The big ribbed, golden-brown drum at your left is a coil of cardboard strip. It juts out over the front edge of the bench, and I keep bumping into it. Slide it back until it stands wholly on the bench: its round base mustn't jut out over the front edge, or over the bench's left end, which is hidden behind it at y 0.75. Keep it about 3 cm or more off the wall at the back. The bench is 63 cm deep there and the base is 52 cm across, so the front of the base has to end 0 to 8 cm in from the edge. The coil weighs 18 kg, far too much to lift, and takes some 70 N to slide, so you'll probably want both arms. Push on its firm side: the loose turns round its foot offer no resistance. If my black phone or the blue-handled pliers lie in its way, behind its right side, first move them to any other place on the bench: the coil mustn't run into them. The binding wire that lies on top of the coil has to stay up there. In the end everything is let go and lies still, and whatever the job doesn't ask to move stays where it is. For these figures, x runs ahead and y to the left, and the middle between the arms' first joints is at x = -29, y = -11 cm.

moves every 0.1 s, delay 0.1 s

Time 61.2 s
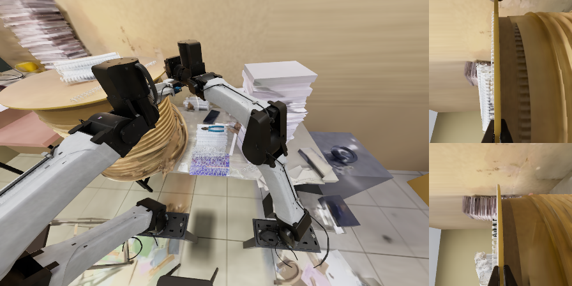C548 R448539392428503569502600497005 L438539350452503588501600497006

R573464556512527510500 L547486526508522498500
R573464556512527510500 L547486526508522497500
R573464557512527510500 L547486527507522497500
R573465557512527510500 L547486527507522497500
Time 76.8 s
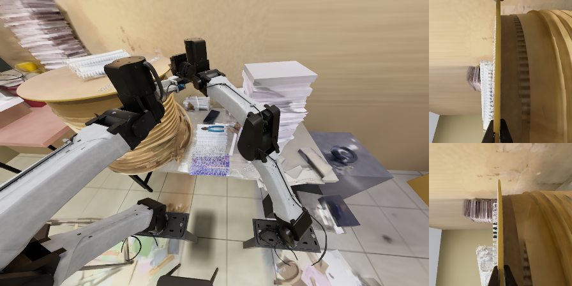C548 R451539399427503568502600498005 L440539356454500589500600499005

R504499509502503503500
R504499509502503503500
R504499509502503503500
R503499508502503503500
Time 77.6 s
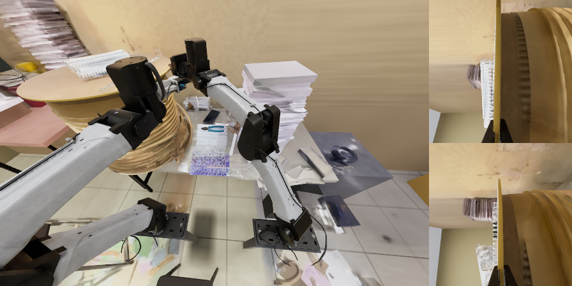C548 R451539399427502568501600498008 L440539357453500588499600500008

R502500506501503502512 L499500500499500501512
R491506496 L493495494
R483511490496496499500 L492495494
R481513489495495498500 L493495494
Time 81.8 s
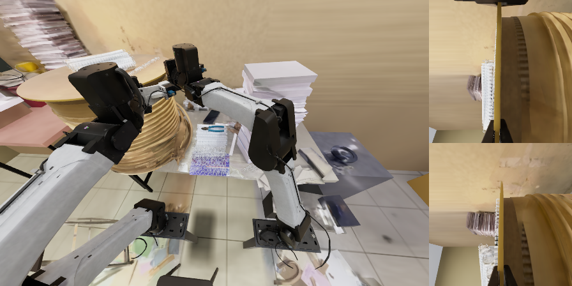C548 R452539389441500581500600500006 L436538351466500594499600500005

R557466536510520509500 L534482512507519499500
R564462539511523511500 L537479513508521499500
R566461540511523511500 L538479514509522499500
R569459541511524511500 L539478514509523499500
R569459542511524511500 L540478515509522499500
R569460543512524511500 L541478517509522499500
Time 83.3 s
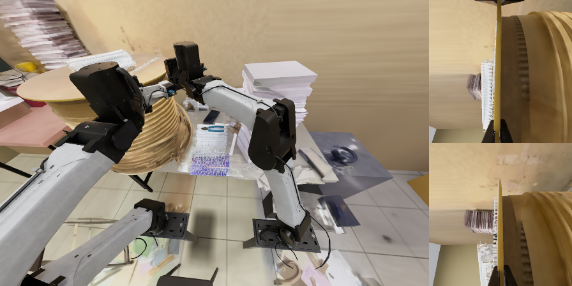C548 R452539390439503579501600498005 L436538351465500594500600500005

R573460556514525512500 L549478527509522499500
R573460556514525513500 L550478528509522499500
R573461556514526513500 L550478528510522499500
R573461556514526513500 L550478528510522499500
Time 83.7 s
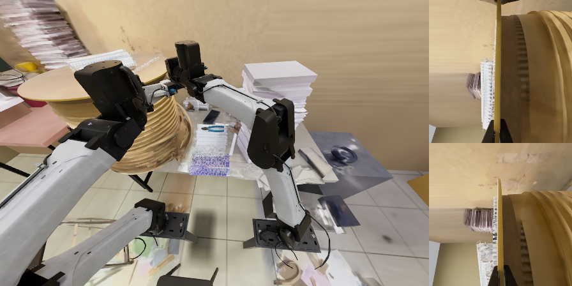C548 R452539391437503578502600497005 L437538352464501593500600499005

R573461556514526513500 L550478528510523499500
R574461557514526513500 L551478529510523499500
R574461557514526513500 L551478529510523499500
R574461557514526513500 L551478529509523499500
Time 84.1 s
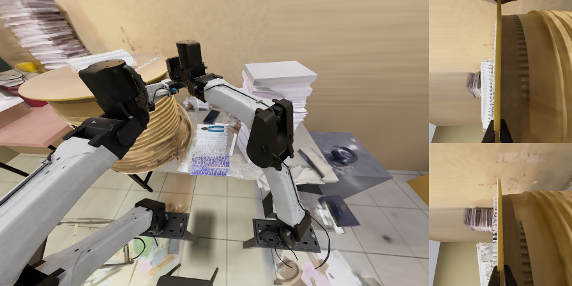C548 R452539392436503577502600497005 L437538353463501593500600499005

R574462557514527513500 L551478529509523499500
R574462557514527513500 L552478529510523499500
R575462557514527513500 L552478529510523499500
R575462558514527513500 L552478529510523499500
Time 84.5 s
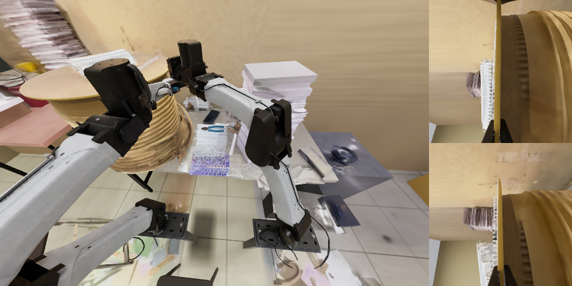C548 R452539393435503576502600497005 L438538354462501592500600499005

R575463558514527513500 L552478529510523499500
R575462558514527513500 L553478529510523499500
R575463558514527513500 L553478529510524499500
R575463558514527512500 L553478529510524499500
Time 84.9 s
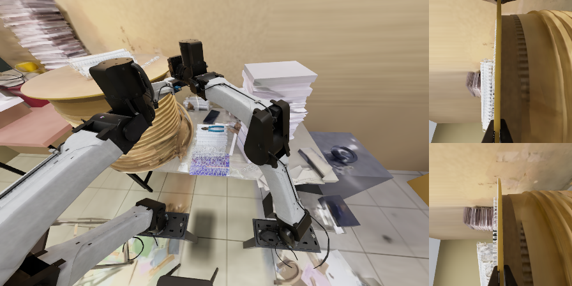C548 R452539394435503576502600497005 L438538355461501592500600499005

R576463558514528512500 L553478529510524499500
R576464558514528513500 L553478529510524499500
R576464558514528513500 L553478529510524499500
R576464558514528513500 L554478529510524499500
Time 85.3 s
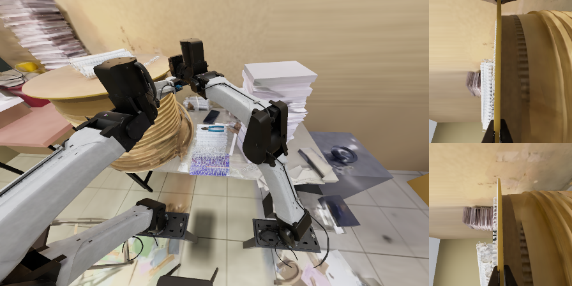C548 R452539396434503575502600497005 L439538356460501592500600499005

R576465559514528512500 L554478530510524499500
R577465559514528512500 L554478530510524499500
R577465559514528512500 L554478529510524499500
R577465559514528512500 L554478529510524499500
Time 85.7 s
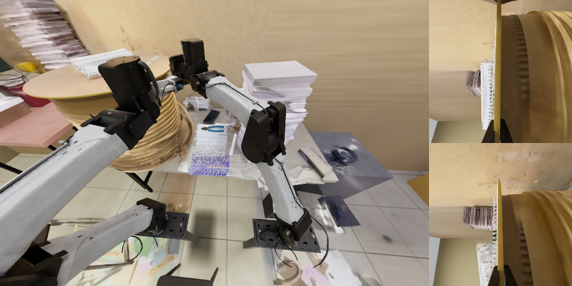C548 R453539397433503574502600497005 L440538358459501591500600499005

R577466559514528512500 L555478530510524499500
R577466559514528512500 L555478530510525499500
R577466559514528512500 L555478530510525499500
R578467559513528512500 L555478530510525499500
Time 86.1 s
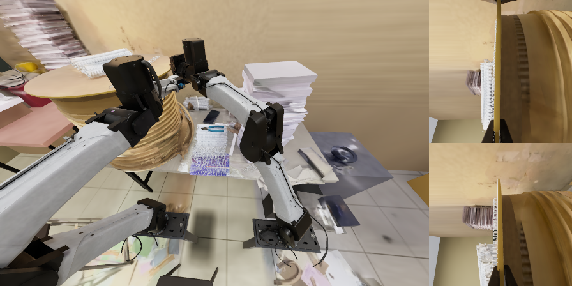C548 R453539398432503574502600497005 L440538359458501591500600499005

R578467559513528512500 L555478530510525499500
R578468559513528512500 L556478530510525499500
R578468560513528512500 L556478530510525499500
R578469560513528512500 L556478530510525499500
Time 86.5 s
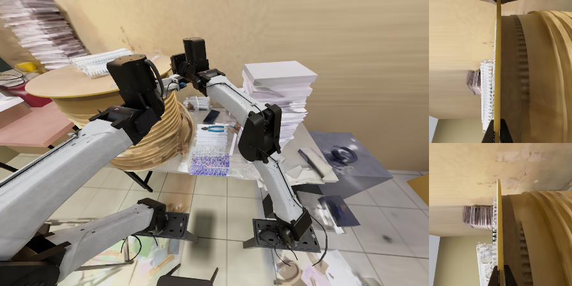C548 R453539400432504573502600497005 L441538360457501590500600499005

R578469560513529512500 L556479530510525498500
R578470560513529512500 L556478530510525498500
R579470560513529512500 L556478530510525499500
R563476551511523510500 L545482525508520499500
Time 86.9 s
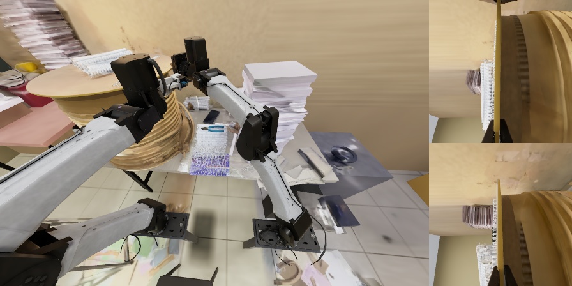C548 R453539401431504572502600497005 L441538361456501590500600499005

R547482541509517509500 L535487519506515499500
R535487533507513507500 L526490514505510500500
R523492525506508506500 L518493510503505500500
R515496520504505505500 L512496507502502500500
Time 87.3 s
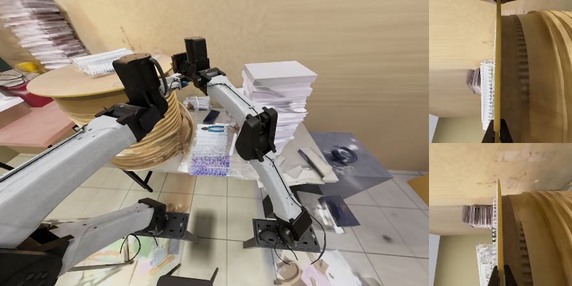C548 R453539402431504572502600497005 L442539362455501589500600499005

R507499514503501504500 L506498503501499501500
R508499515503502504500 L507498504
R508499515503502504500 L507498504
R508499515503502504500 L508498504
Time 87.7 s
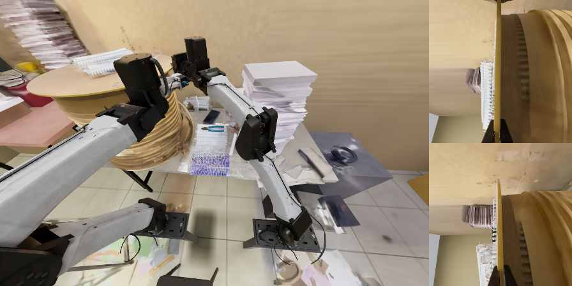C548 R453539402430504572502600497005 L442539362454501589500600499005

R508499515503502504500 L508498504
R508499515503502504500 L508498504
R508499515503502504500 L508498505
R508499515503503504500 L507498504
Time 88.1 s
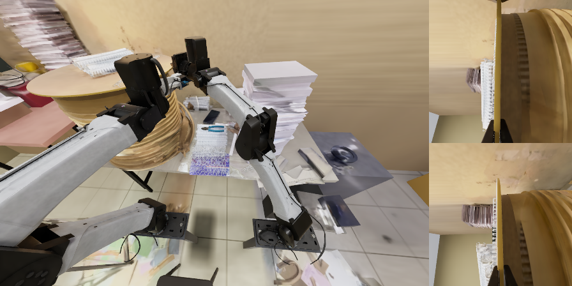C548 R453539402430504571502600497006 L441539362454500589500600500005

R508499515503503504500 L507497504
R508499515504503504500 L507498504
R508499515504503504500 L507498504
R508499515504503504500 L507498504
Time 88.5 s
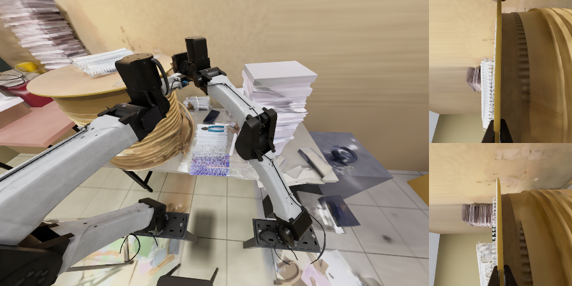C548 R453539402429504571503600496006 L441539362453500588500600500005

R508499515504503504500 L507498504
R508499514503504504500 L507498504
R508499514503504504500 L507498504
R508499514503504504500 L507498504
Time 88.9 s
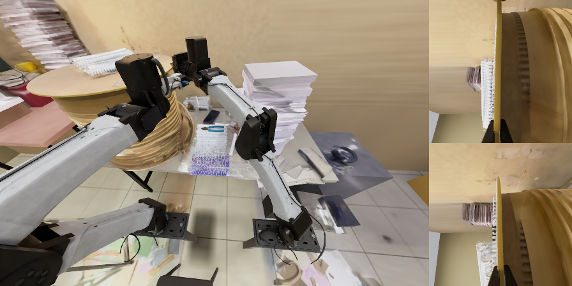C548 R453539402429504570502600497005 L441538362453500588500600500005

R507500509503504504517 L504499500501502501518
R505501504503504504517 L502501496501502501518
R505501501502504503530 L502501496500502502529
R501494493501502503519 L503497495500502503518
R499491484501503503515 L498493490500504504515
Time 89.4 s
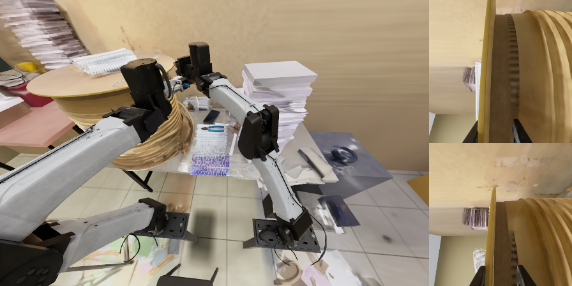C548 R455542405431502573501600498030 L442542362453502588502600499031

R497486474502504503505 L493488484501507504506
R496485468502505502500 L489487480501509504500
R491480465503505503500 L487486479501509504500
R486477462504505504500 L488486482501510504500
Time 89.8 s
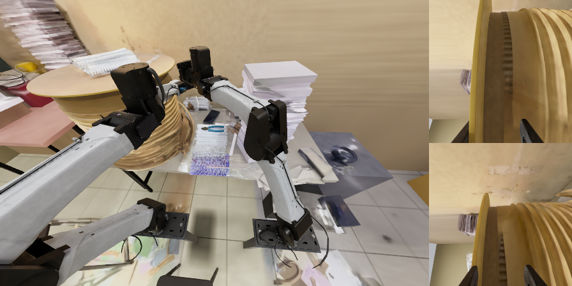C548 R458545402437505577504600496044 L439543358457504590503600498045

R487478463504505504500 L491486484502512504500
R486479464503505504500 L491486485502513504500
R483480463503503504500 L492487486502514505500
R482482468503501504494 L498487491502511505494
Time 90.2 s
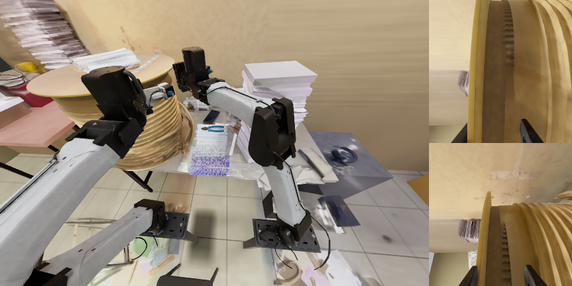C548 R458544396445505583504600497044 L432543353463505593505600497045

R482483472503498504494 L506487495502509506494
R481484475503495504487 L509488499502507506487
R481486476502493503487 L508490498501505506487
R481487477502493503487 L508492499500505506487
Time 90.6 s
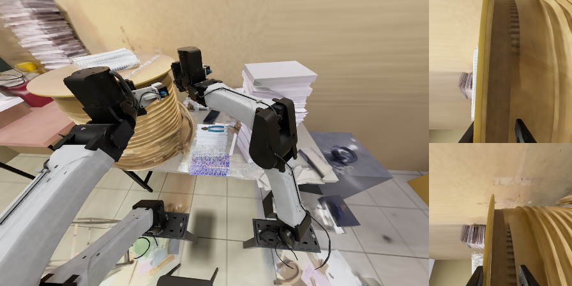C548 R458542395449503586503600499032 L430542352466503594506600499033

R481491477501493502487 L508495499499505507487
R481493479500493502487 L507497499498504506487
R481495482500492501489 L505499500497504505488
R482498486500492501492 L503502501497502504491
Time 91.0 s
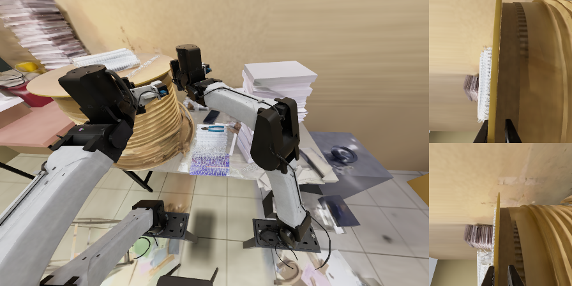C548 R458540393450501587502600500014 L431539352468500595504600502016

R483500488499492501494 L503504501497502502493
R484502489499493500495 L502505501498501501495
R484504490499493500500 L502505501498501500495
R485504491499494500500 L501505501
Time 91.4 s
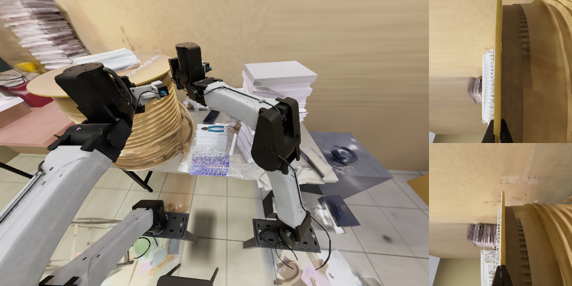C548 R458538392449499586501600501000 L431538352470499595499600501005

R485504491499494500500 L502505501
R485504491499494500504 L502504501499501499504
R485504491499494499500 L502504501
R485504491499494500500 L501504501
R485504491499494500500 L501505501
R485504491499494499500 L502505501
R485504491499494499500 L502505502
R485504491499494499500 L502505501
R485504491499494499500 L502505501
R485504491499494499500 L501505501
R485504491499494499500 L501505501
R485504491499494499500 L502505501
R485504491499494499500 L502505501
R485504491499494499500 L502505501
R496504497499494499525 L502504501
R507504503499494499525 L501504501
R506500502500494500540 L501504501
R505493502502494502526 L502504501
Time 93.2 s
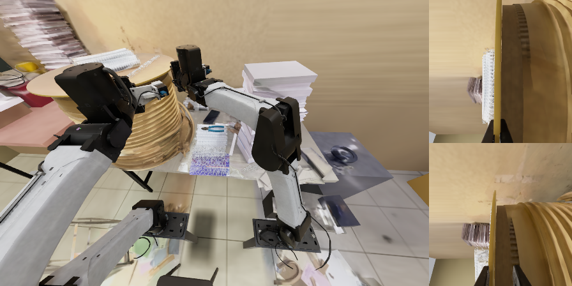C548 R458542392448504585503600497030 L431538352470499595499600501005

R505487502503497503514 L502504501
R505481502506498504500 L501504501
R516484511505504504500 L501504501
R534486526504512503500 L502504501
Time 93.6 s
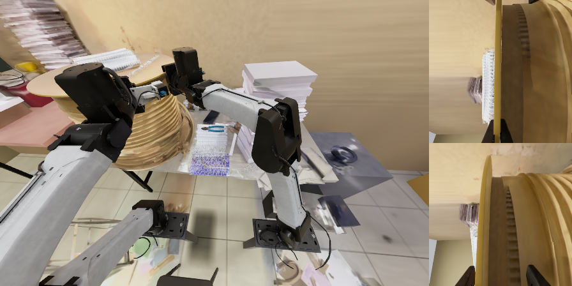C548 R448542384434504575503600497049 L431538352470499595499600501005

R539489531503514502500 L501504501
R531493524501513501516 L502504501
R516494511501510501516 L502504501
R502495501501506501508 L501504501
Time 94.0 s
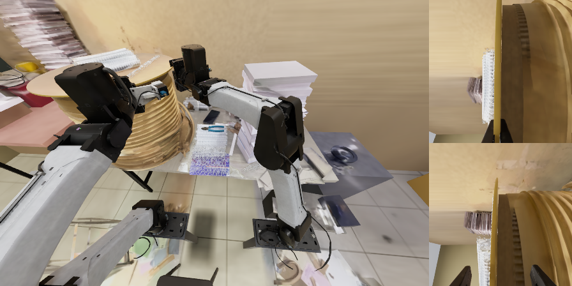C548 R457540391440502580501600499060 L431538352470499595499600501005

R495495495501504500500 L501504501
R494496495501503500500 L501504501
R494496495500504500500 L502504501
R495496497500504500500 L501504501
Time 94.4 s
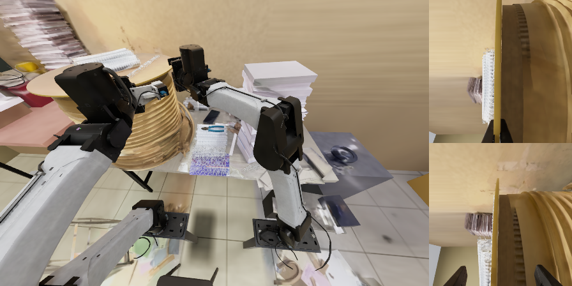C548 R456540390441501580501600499064 L431538352470499595499600501005

R495497497500504500500 L501504501
R494500498500504500500 L501504501
R494504498499504499500 L502504501
R495504499499504499494 L501504501
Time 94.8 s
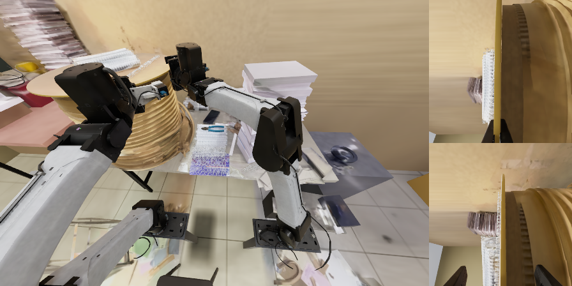C548 R454538389441500581500600500064 L431538352470499595499600501005

R496504500499503499494 L501504501
R497504502499504499487 L501504501
R498505503499504499487 L502504501
R498505503499504499487 L501504501
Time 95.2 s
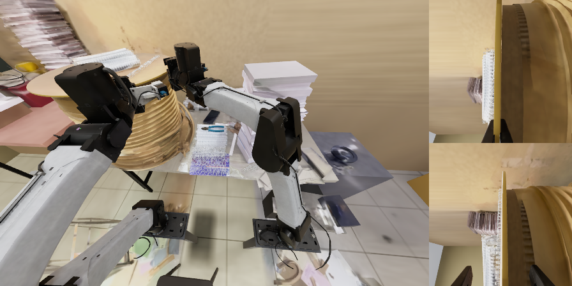C548 R453537388441499581500600501052 L431538352470499595499600501005

R497508503499503498487 L501504501
R497508504499503498487 L501504501
R497509504498502498487 L501504501
R496511505498502498487 L501504501
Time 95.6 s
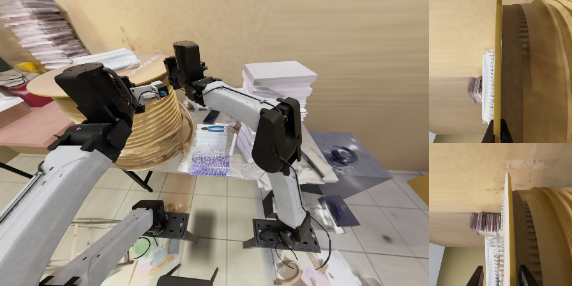C548 R453536388442498581499600502034 L431538352470499595499600501005

R496514505498501497487 L501504501
R497510504499501498487 L501504501
R498508503499500498489 L502504501
R498506503499500499491 L501504501
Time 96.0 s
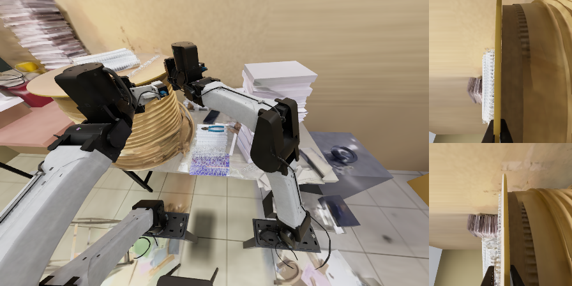C548 R453538388443500582500600500013 L431538352470499595499600501005

R499504502500500500494 L501504501
R499501501500500500495 L501504501
R499501501500500500495 L502504501
R499501501501500500495 L502504501
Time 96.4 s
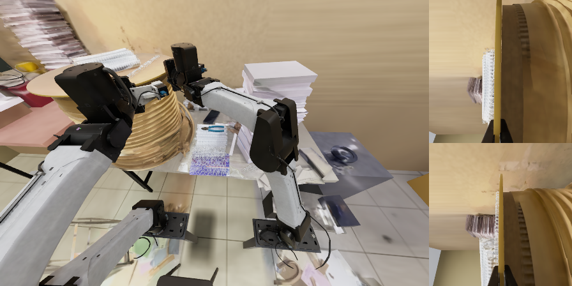C548 R452539389443501582501600499005 L431538352470499595499600501005

R499501501501500499504 L501504501
L501504501
L501504501
L501504501
L501504501
L501504501
L501504501
L502504501
L501504501
L501504501
L501504501
L502504501
L501504501
R518491513503507502500 L511497503501507499500
R537481525505513505500 L520490505504512500500
R549473531507518507500 L528486508506517500500
R561466537509522509500 L536483510506521501500
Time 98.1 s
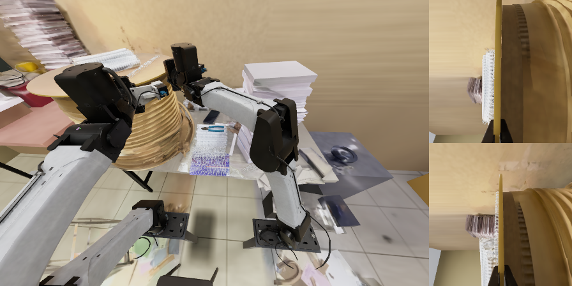C548 R452539389443501582500600499005 L431538352470499595499600500005

R570462541510525510500 L541479510508524501500
R579457545512528512500 L546475510510526501500
R582455546512529512500 L548474510510527501500
R584454547513530513500 L550473510511528501500
R585454548513530513500 L551473511510528501500
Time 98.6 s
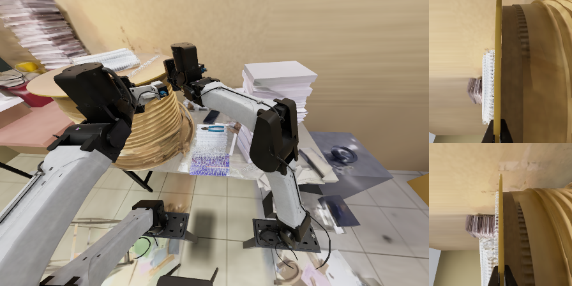C548 R452539389443501582500600499005 L431538352470499595499600500005

R585454549513529513500 L552473513510528501500
R586454550513529512500 L553473514510527500500
R586454552513529512500 L554473515511527500500
R587455553513529513500 L555473516511527500500
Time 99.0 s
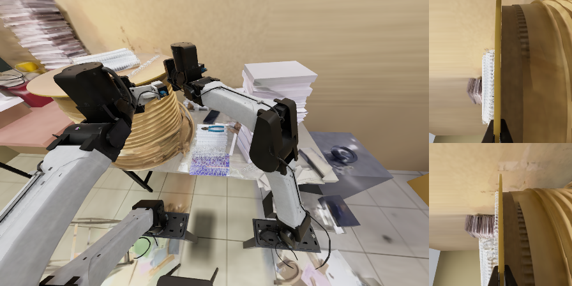C548 R452539389443502582501600498005 L431538352470500595499600500005

R588455554514528513500 L556473517511527500500
R588455555514528513500 L556473518511526500500
R588455555514528513500 L557474518511526500500
R589455556514528513500 L557474519511526500500
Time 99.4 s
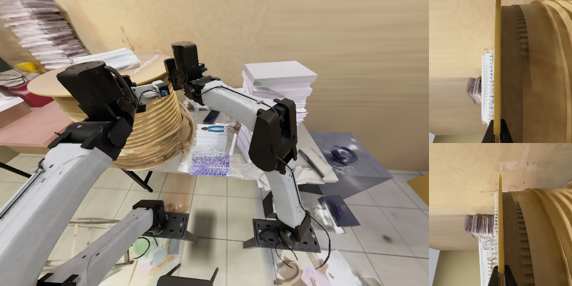C548 R453539390443502582501600498005 L432538352469500595499600500005

R589455555514528513500 L557474519511527500500
R589455555514528512500 L557474519511527500500
R589455555514529512500 L558474519511527500500
R589456556514529512500 L558474519511527500500
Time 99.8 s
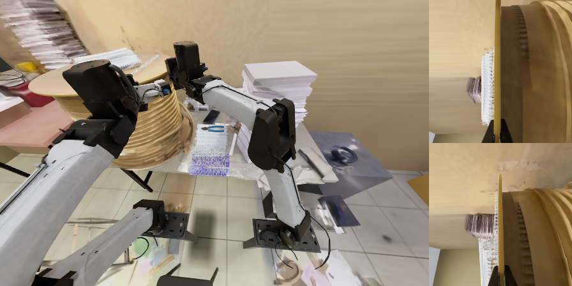C548 R453539391442502581501600498005 L433538354468500595499600499005

R590456556514529512500 L558474519511527500500
R590456556514529512500 L558474519511527500500
R590456555514529512500 L558474519512527500500
R591456556514529512500 L559474519512526500500
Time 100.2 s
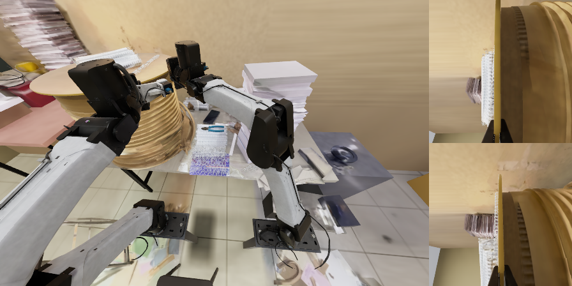C548 R453539392441502581501600498005 L434538355468501595499600499005

R591456556514529512500 L559474519511527500500
R591457556514529512500 L559474520511527500500
R591457556514529512500 L559474520511527500500
R592457556513530512500 L559475520511527500500
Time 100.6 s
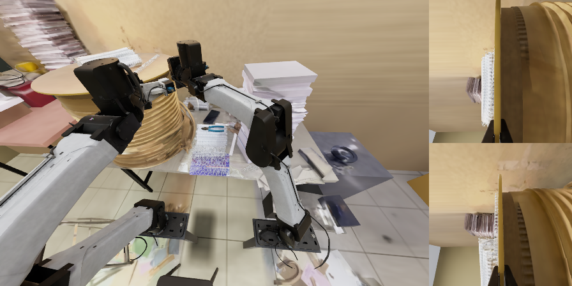C548 R454539394440502580501600498005 L435538356467500594499600499005

R592457556513530512500 L560474520511527500500
R592457556513530512500 L560475520511527499500
R593458556514530512500 L560475520511527499500
R593458556514530512500 L560475520511527499500
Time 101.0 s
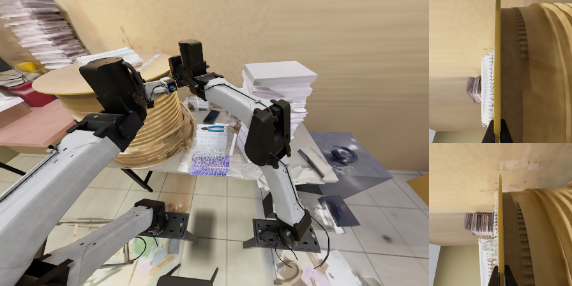C548 R454538395439502579501600498005 L436538357466501594499600499005

R593458557513530512500 L560475520511527499500
R593459557513530512500 L561475521511527499500
R593459558513531512500 L561475521511527499500
R500500500500500500500 L500500500500500500500
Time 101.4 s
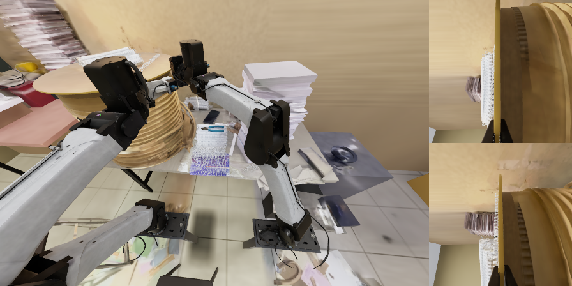C548 R454539396438502578501600498005 L436538358465501593499600499005

R500500500500500500500
R502499499 L503500501
R505499501 L504503504
R520491510503508502500 L514499509501508500500
R537483522505514504500 L525495514503513500500
R548476528507519506500 L534491517504518499500
R560470534509523508500 L542484517507523499500
R569466537510526509500 L547481518508526499500
R577461541511529510500 L553478520509529499500
R580460542512530510500 L555477520509530499500
R583459543512531511500 L557476520510531499500
R583459544512531511500 L558476521510531499500
